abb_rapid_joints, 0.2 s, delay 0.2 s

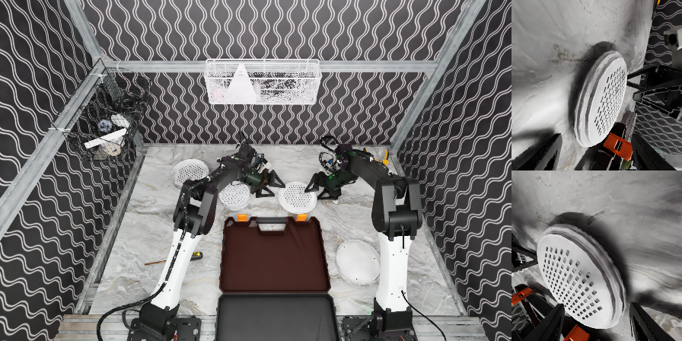R joints 4 131 103 -55 -34 12, 457 -177 38, 6 57 -82, -8 -82 -57, 66. L joints -22 149 123 -39 55 -30, 470 -33 46, -9 -85 -53, -3 -53 85, 70. Camera -123 48 879, 64 0 -77, 0 -100 0
T_ROB_R: MoveAbsJ [4.4,131.4,103.4,-54.8,-33.8,11.8], vmax, fine, tool0;
T_ROB_R: g_MoveTo 65.6;
T_ROB_L: MoveAbsJ [-22.1,148.6,122.6,-39.4,55.0,-30.4], vmax, fine, tool0;
T_ROB_L: g_MoveTo 70.3;

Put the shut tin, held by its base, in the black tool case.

T_ROB_R: MoveAbsJ [4.7,132.1,103.1,-54.7,-33.9,12.3], vmax, fine, tool0;
T_ROB_R: g_MoveTo 66.1;
T_ROB_L: MoveAbsJ [-22.3,149.9,123.9,-40.4,54.2,-29.6], vmax, fine, tool0;
T_ROB_L: g_MoveTo 70.4;
